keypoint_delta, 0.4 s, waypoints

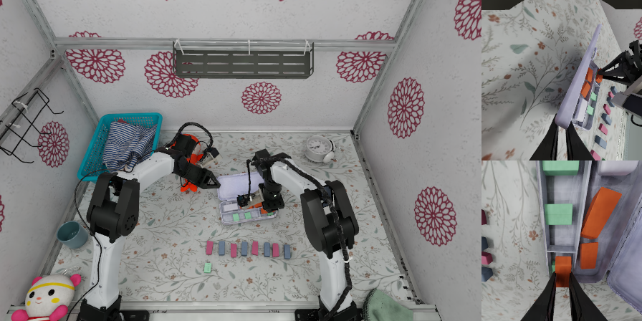R 103 841 462, 0 100 -2, -18 2 98, 19. L -86 812 541, 72 69 1, 54 -55 -64, 11. Camera 875, 0 78 63, 100 0 0

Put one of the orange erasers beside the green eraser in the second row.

R475448469489501514508500489 L500500500497503503503498497
